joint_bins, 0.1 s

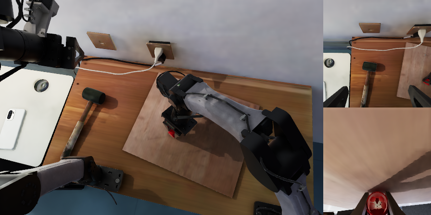R joints 54 132 101 -63 -21 83, 197 71 23, -33 18 -93, -50 -86 1, 26. L joints 12 77 100 -84 7 10, 279 354 324, 49 0 -87, 1 -100 0, 92. Camera 46 12 738, 31 16 -94, 21 -97 -10

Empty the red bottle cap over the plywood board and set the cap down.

128 128 128 128 128 128 64 128 128 128 128 128 128 255
